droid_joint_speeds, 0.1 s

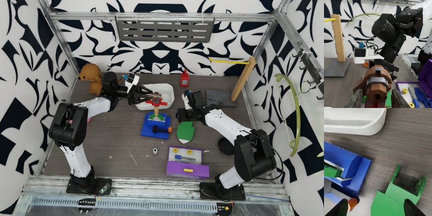R joints 25 87 57 -27 -7 14, 340 -128 123, 45 33 -83, 27 -94 -22, 66. L joints -14 107 64 41 83 -1, 356 41 261, -12 -99 0, -99 12 2, 38. Camera -169 -36 925, 56 2 -82, 4 -100 0

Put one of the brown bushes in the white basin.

[-0.19, -0.22, -0.28, 0.64, -0.79, -0.51, 0.34, 0.00, 0.00, 0.00, 0.00, 0.00, 0.00, 0.59]
